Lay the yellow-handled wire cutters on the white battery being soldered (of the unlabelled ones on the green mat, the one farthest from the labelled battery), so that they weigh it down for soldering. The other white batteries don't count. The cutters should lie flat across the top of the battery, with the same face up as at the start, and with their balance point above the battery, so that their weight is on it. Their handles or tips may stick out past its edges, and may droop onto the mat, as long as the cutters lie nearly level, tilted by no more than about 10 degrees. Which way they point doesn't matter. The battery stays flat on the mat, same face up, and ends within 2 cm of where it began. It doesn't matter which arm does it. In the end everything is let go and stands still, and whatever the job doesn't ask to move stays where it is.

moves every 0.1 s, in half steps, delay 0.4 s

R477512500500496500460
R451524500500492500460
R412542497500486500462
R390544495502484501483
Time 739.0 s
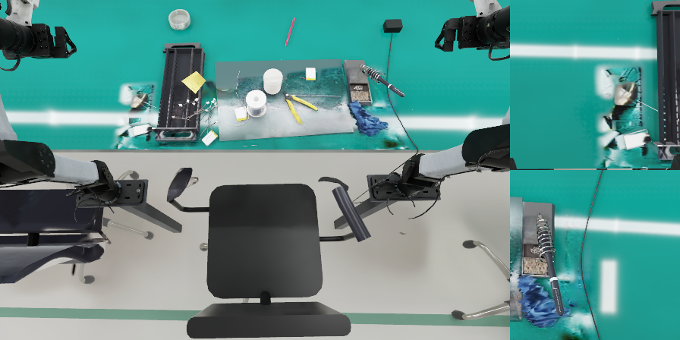C571 R622648385499589547600499505095 L377645379501586550600498501095

R379546498504484500491
R379548502506486501500
R378552507506488501500
R377552508506490501500
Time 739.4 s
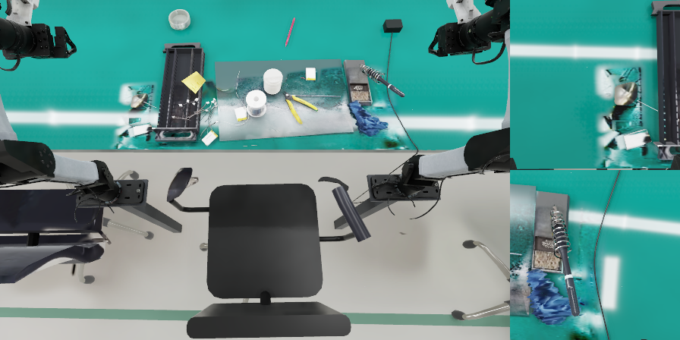C571 R610655385494590543599500516040 L377645379501586550600498501095

R376550510508490503500
R376556514506490501500
R384556515504492500500
R391550517506492501500
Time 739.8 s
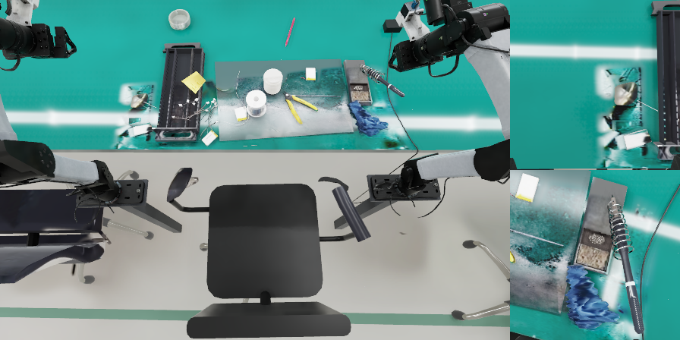C571 R588665383487591540595500530040 L377645379501586550600498501095

R406540515506494501500
R419536513506494501500
R437528510506496501500
R450522509504498500500
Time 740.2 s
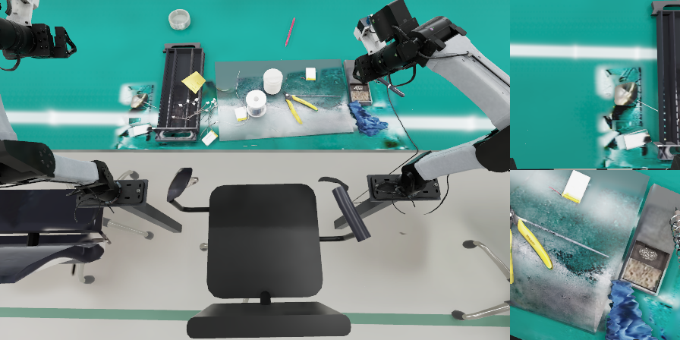C571 R567675383483591538591500540040 L377645379501586550600498501095

R470512507
R485506505
R494500506
R497498505
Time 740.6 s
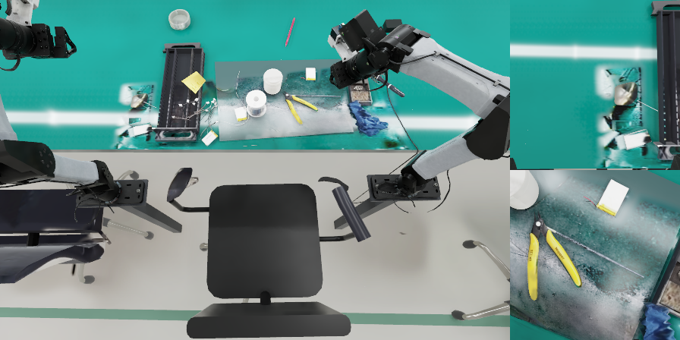C571 R555680383480590538589500545040 L377645379501586550600498501095

R498498503
hold
hold
hold
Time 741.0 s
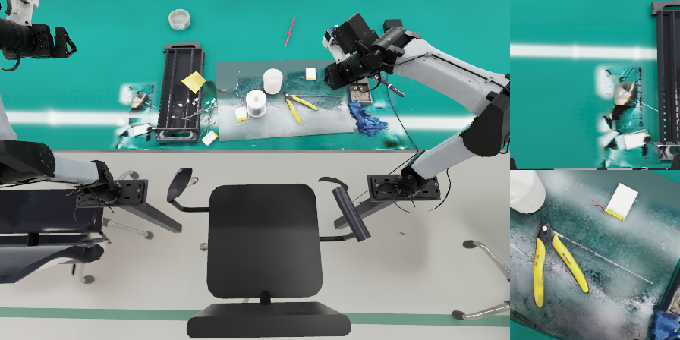C571 R554681384480590538589501545040 L377645379501586550600498501095

hold
hold
R499496502
R499496502
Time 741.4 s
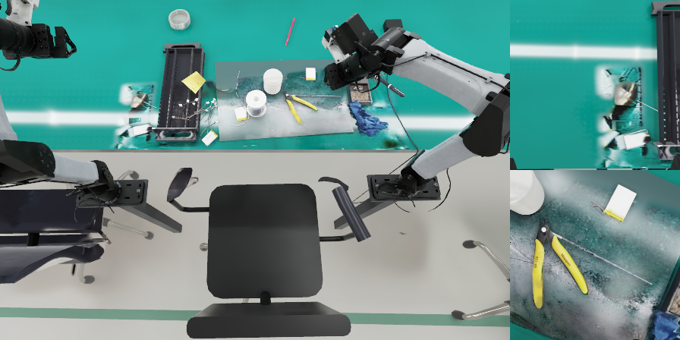C571 R554681384481590539590499544040 L377645379501586550600498501095

R483508489
R468522480
R448548466499498502500
R441572459
R448588458495502497500
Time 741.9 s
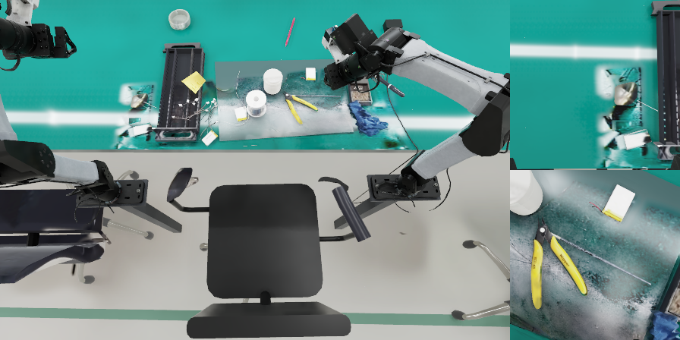C571 R553681384481590540590499544040 L377645379501586550600498501095

R451588465
R461574476
R468566480502504501500
R476552485
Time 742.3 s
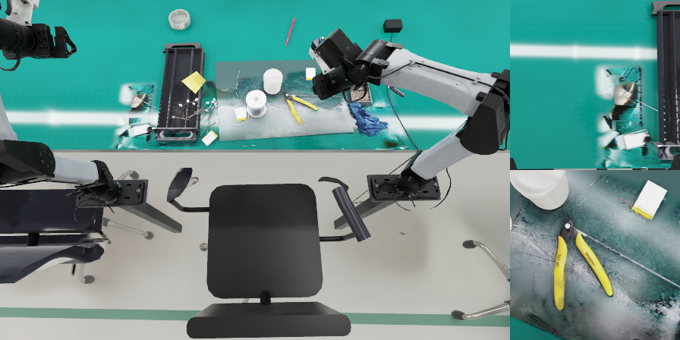C571 R543689377480590538588499548040 L377645379501586550600498501095

R483546489
R494532494
R502522497
R508516498
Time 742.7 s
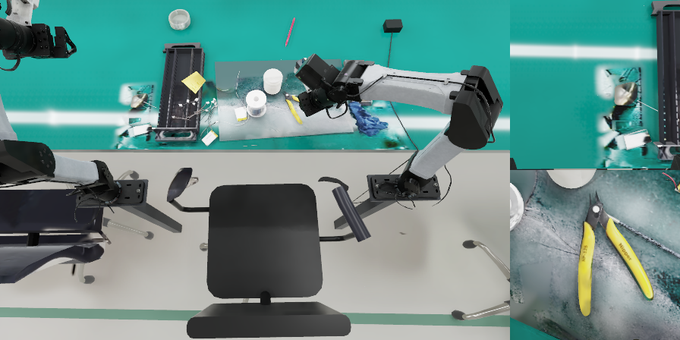C571 R536700372480591537588499548040 L377645379501586550600498501095

R511516497
R512516496
R513518494496502495500
R513516494
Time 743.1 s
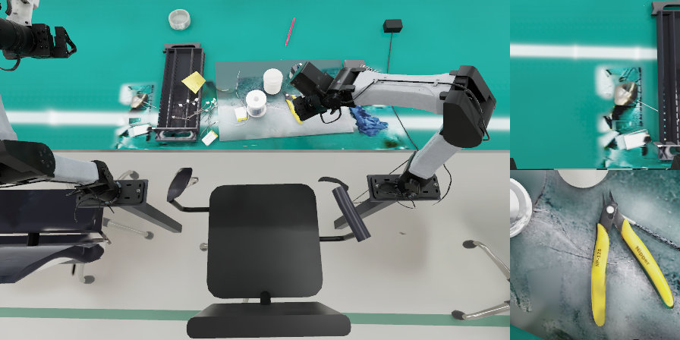C571 R534702372479590539588500547040 L377645379501586550600498501095

R509510496
R508506498
R506502499
R506502499
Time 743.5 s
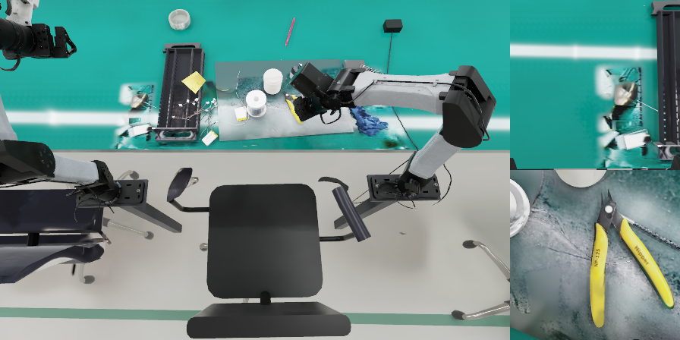C571 R535703372480590538589500546040 L377645379501586550600498501095

R506502499
R503502499
hold
hold
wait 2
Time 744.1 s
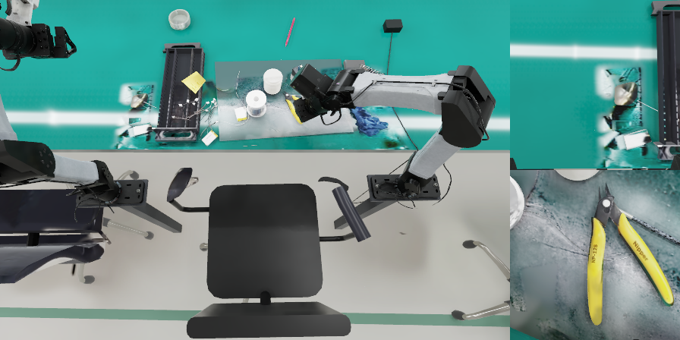C571 R535704372481591538589499546040 L377645379501586550600498501095

hold
R493518512
R485538524
R481556531
R480556532
R479542527504498505500
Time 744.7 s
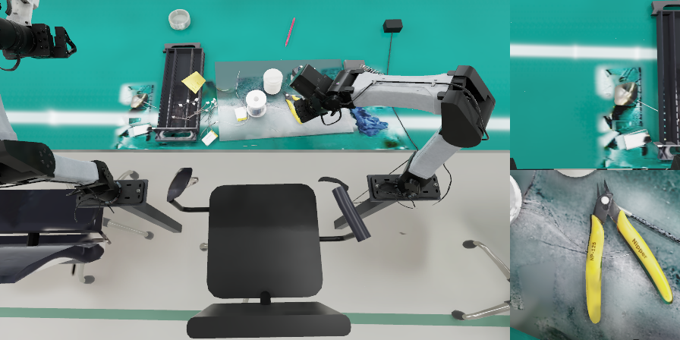C571 R536704371482591537589499546040 L377645379501586550600498501095

R477530521505496508500
R481524516505496508500
R487522513503496507500
R488518511503496507500
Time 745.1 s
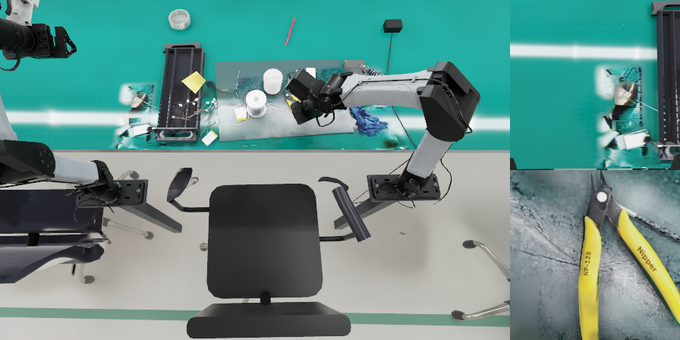C571 R535714375485592536589497545040 L377645379501586550600498501095

R489512510502496504500
R490512508502496504500
R491514506
R493516507
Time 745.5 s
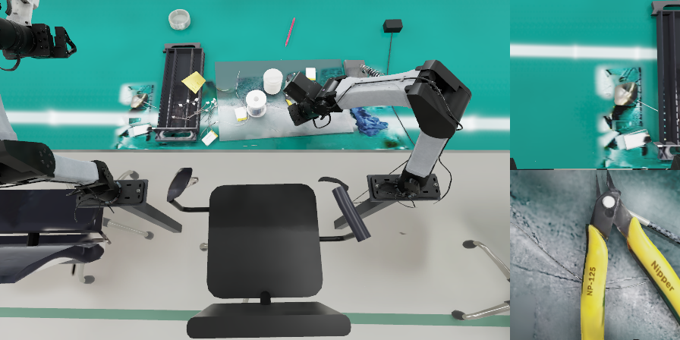C571 R533719376483591537589498545040 L377645379501586550600498501095

R494516506
R494510506
R494504506
R497504505
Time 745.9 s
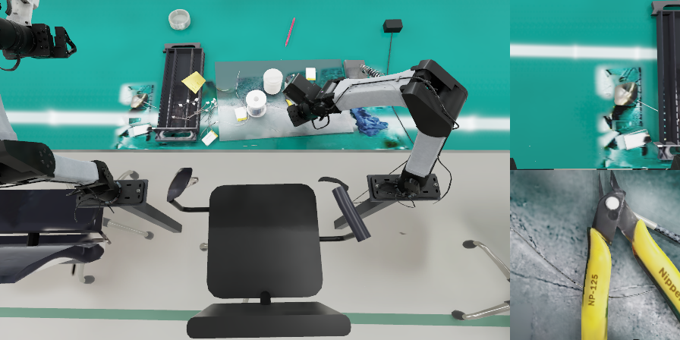C571 R533721377483591537589498545040 L377645379501586550600498501095

R498504503
R499504502
hold
hold
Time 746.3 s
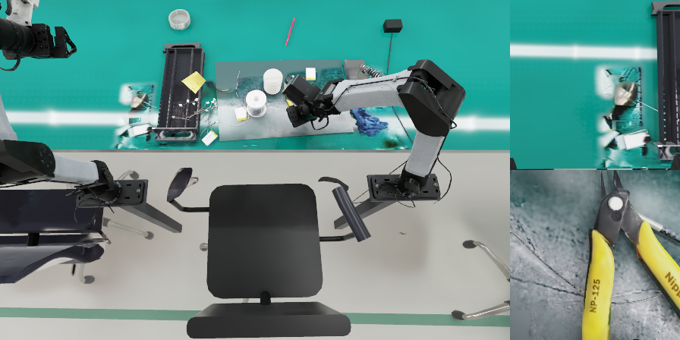C571 R532721377482591538589499545040 L377645379501586550600498501095

R501504498
R503504499
R504504498
R502504497
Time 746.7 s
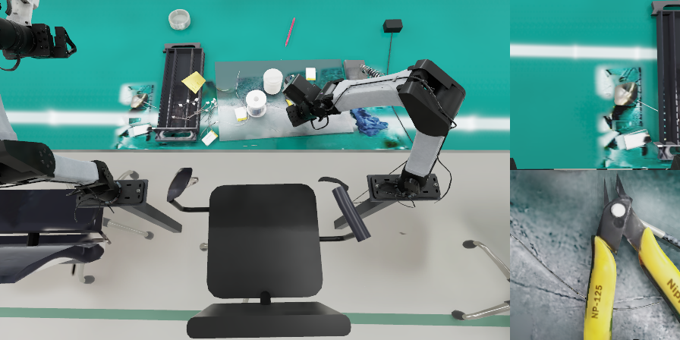C571 R532721378481590538589499546040 L377645379501586550600498501095

R504504498
R504504498
R504504498
R504504498
R504504498500500500461
R504502498500500500461
R506502499499502497484
R507502497499502497485
R507502497499502497486
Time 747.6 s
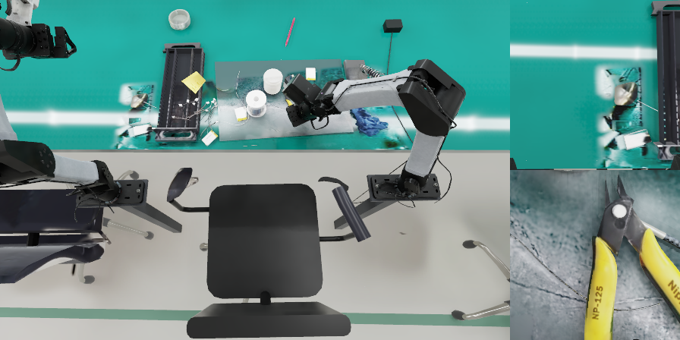C571 R531721378480590538588500547018 L377645379501586550600499501095

R507502497499502497486
R514476500
R521450501499500497490
R548432525499494497490
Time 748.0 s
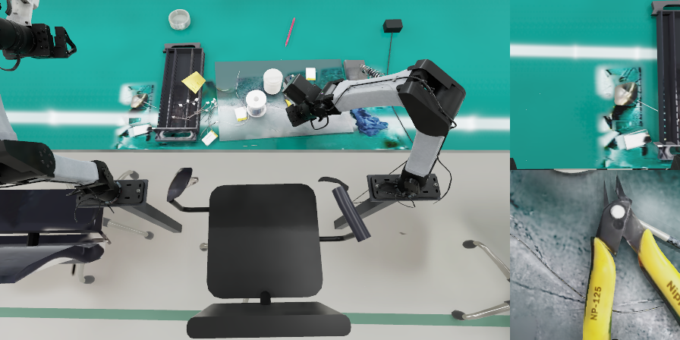C571 R531721378479590538588501547016 L377645379501586550600499501095

R571416549500490500490
R566418579504486505490
R549430592506480509490
R517448586508476510490
R491450586510474511490
R469454580511478512490
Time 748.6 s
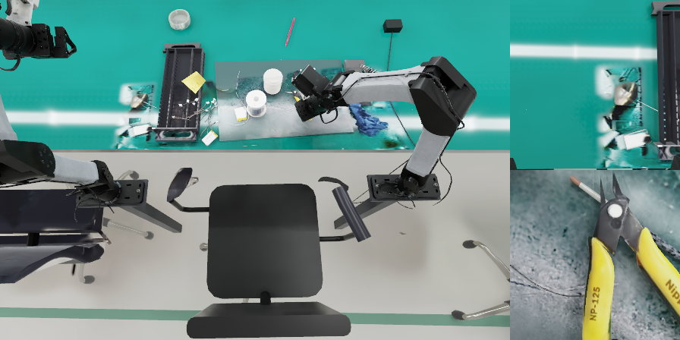C571 R545717385485593534589498546016 L377645379501586550600499501095

R464460569510480511490
R467464545509486508490
R472462530509490508490
R476462520511492509490
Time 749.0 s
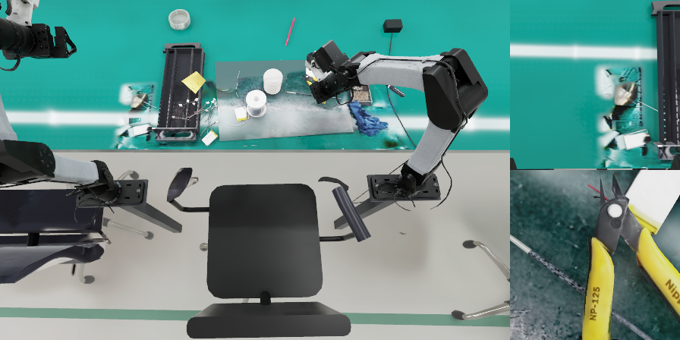C571 R550715396482593533586498551016 L377645379501586550600499501095

R476460520510494511490
R475460522510496511490
R476460523510498511490
R477462521510498511490
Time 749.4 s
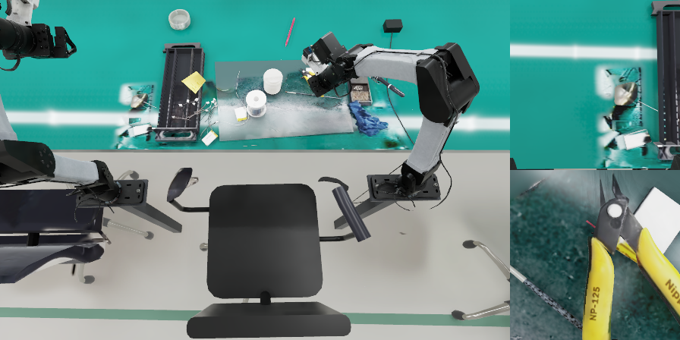C571 R549715398481593531583498556016 L377645379501586550600499501095

R486472515509498508490
R492480509506498506490
R493482507505500503490
R496484507505500503490
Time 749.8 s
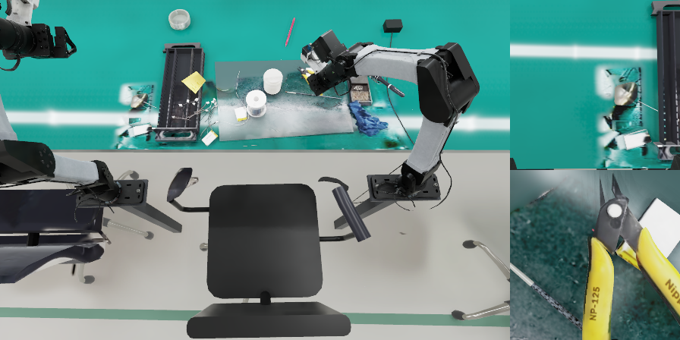C571 R547713400479592532583499556016 L377645379501586550600499501095

R497484505
R498488503
R499492502
hold
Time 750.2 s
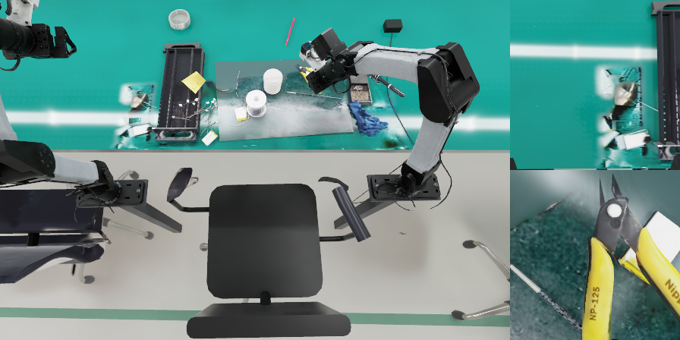C571 R546712401477592533582500557016 L377645379501586550600499501095

hold
R503504499
R501504498
R501504498
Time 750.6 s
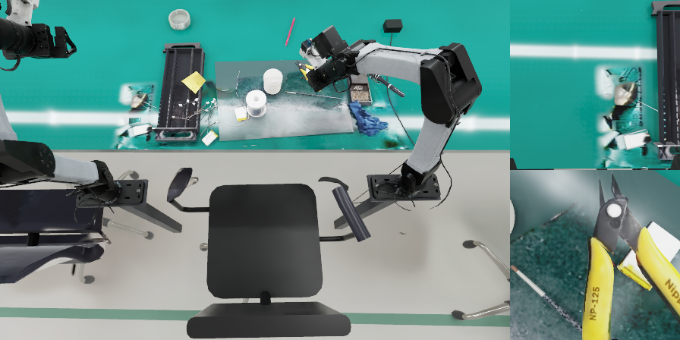C571 R545710401476591535582500557016 L377645379501586550600499501095

R501504498
R501504498
R501504498
R501504498
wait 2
R484504518
R468506539
R477522556
R498544556497498498490
R516552531493496496490
R530548512493498496490
R524534499
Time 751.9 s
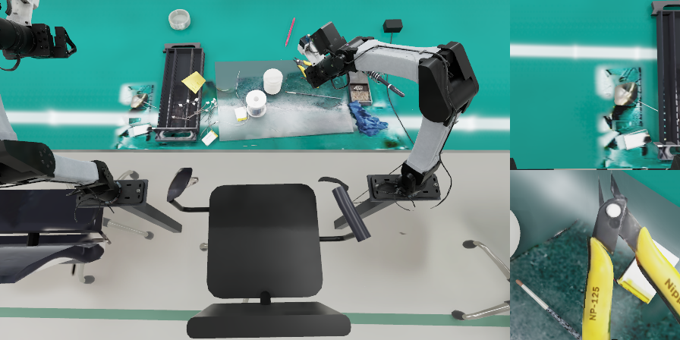C571 R541708407474589537582500557016 L377645379501586550600499501095

R524534489
R526532481496496500490
R522518488
R512508496
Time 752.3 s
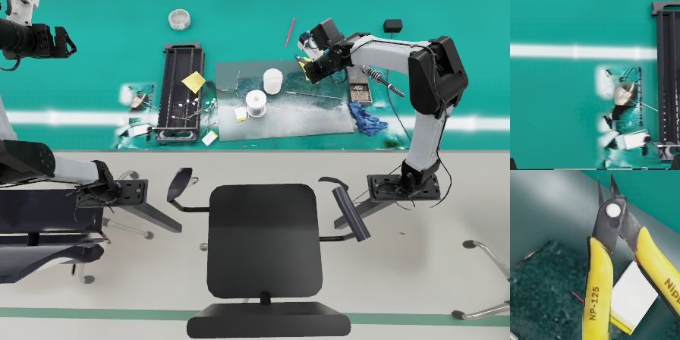C571 R545713411476590536582499557016 L377645379501586550600499501095

R507502500
R506504499
R508508495
R508510495
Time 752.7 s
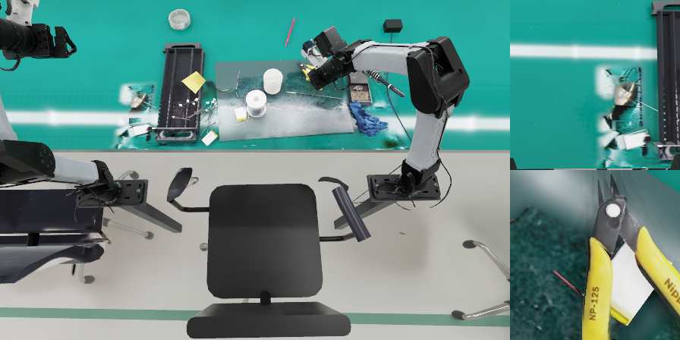C571 R549719408478592533582499557016 L377645379501586550600499501095

R507504497
R507504497
R507502497
R505502496
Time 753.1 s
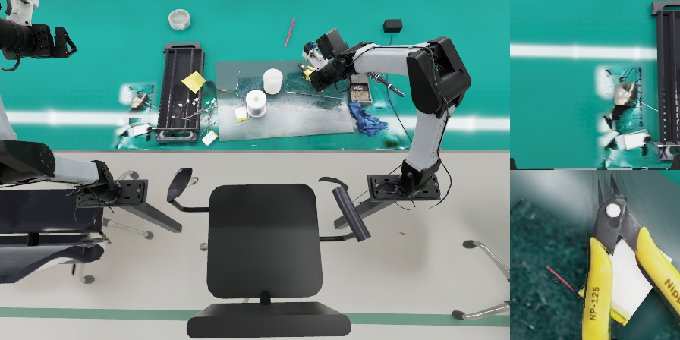C571 R550720408476591534582499558016 L377645379501586550600499501095

R505502496
R505502496
R505502496
R505502496
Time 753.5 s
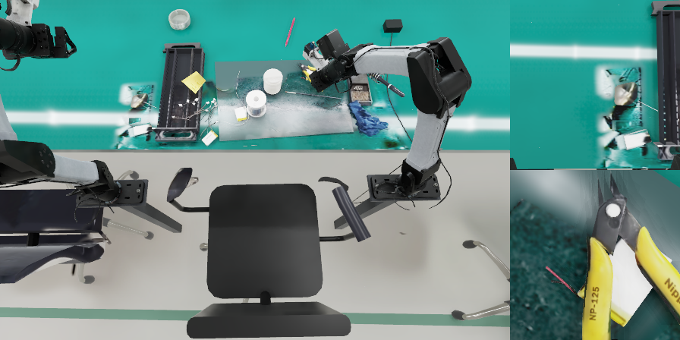C571 R550720408476590535582500558016 L377645379501586550600499501095

R505502496
R503502495
R502502497
hold
hold
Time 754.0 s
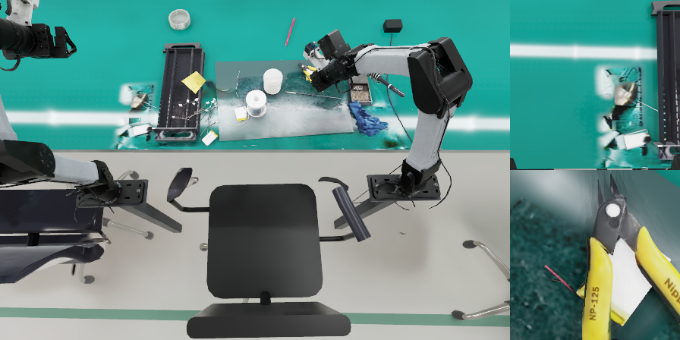C571 R550720408475590535581500558016 L377645379501586550600499501095

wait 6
R501502498498500499518
R501502498498500499518
R501502498498500499515
hold
R497496505
R496496507
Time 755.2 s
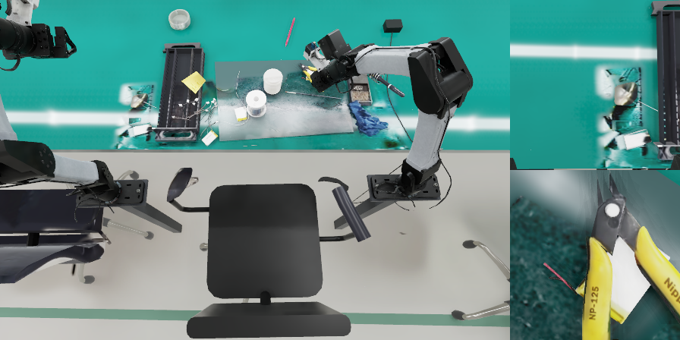C571 R551721407476591533581500558032 L377645379501586550600499501095

R497466505
R498436503
R501408498
R503394495
R513416482
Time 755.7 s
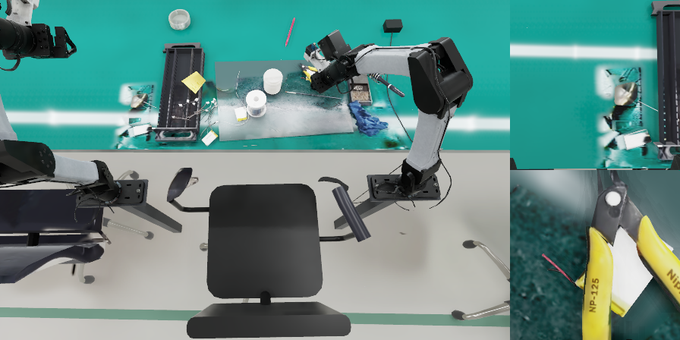C571 R551721407476591533581500558032 L377645379501586550600499501095

R522446469
R521480470496500495500
R515498479496500495500
R511512486495500497500
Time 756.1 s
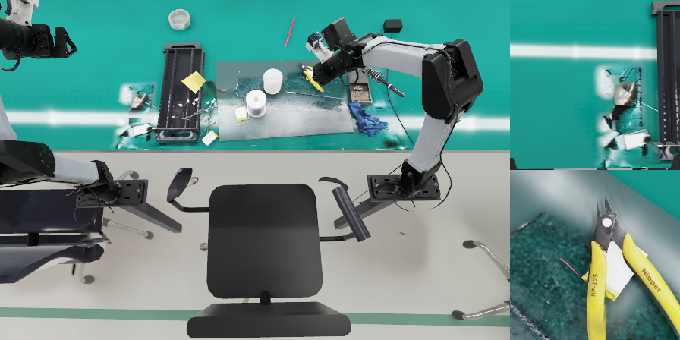C571 R551704407474589536581500558032 L377645379501586550600499501095

R509514489496500495500
R506512490
R507510493
R504508493
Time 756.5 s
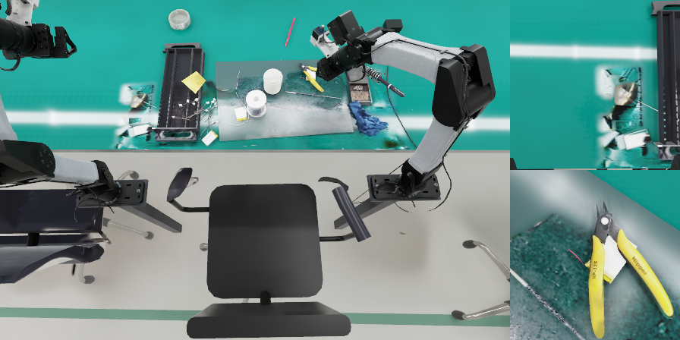C571 R552702405474590536581500558032 L377645379501586550600499501095

R502504497
hold
hold
hold
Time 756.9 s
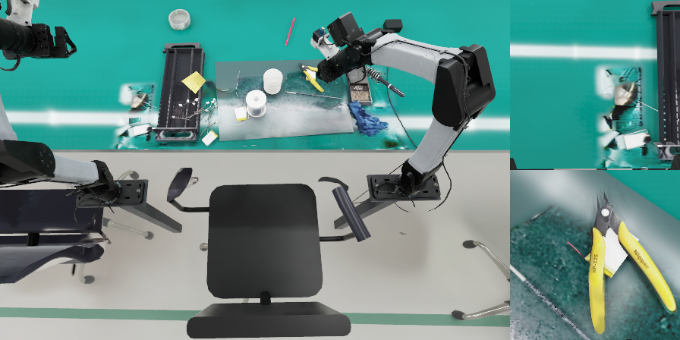C571 R553703404475591534581500558032 L377645379501586550600499501095

hold
hold
hold
hold
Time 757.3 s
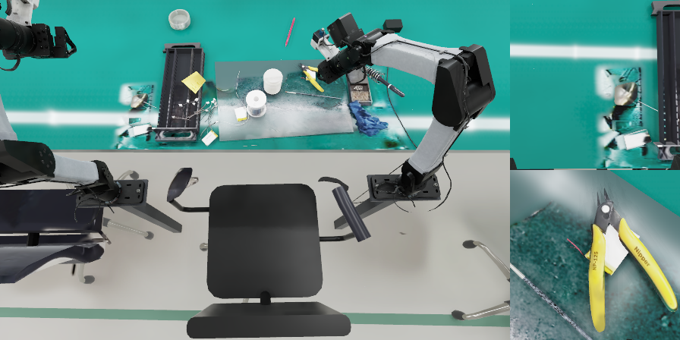C571 R553703404475591534581500558032 L377645379501586550600499501095

hold
hold
hold
hold
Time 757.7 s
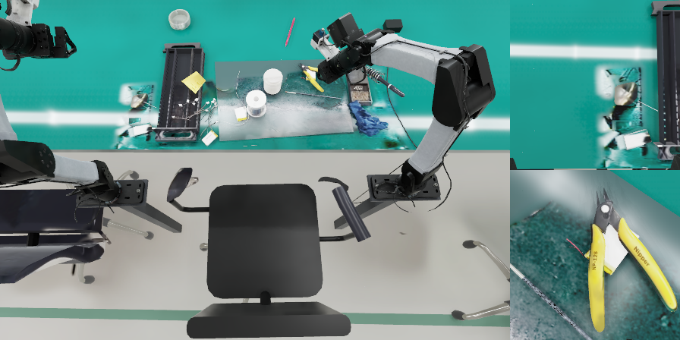C571 R553703404475591534581500558032 L377645379501586550600499501095

hold
hold
hold
hold
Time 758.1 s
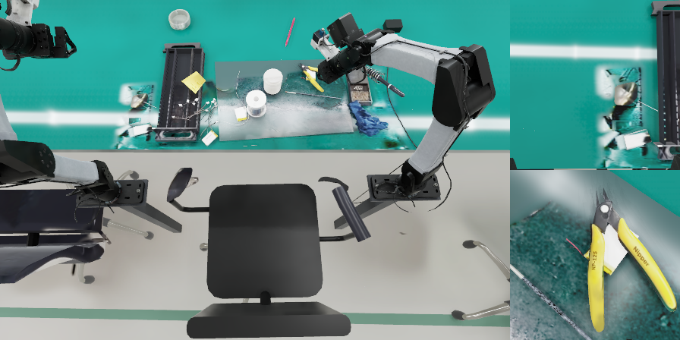C571 R553703404475591534581500558032 L377645379501586550600499501095

done
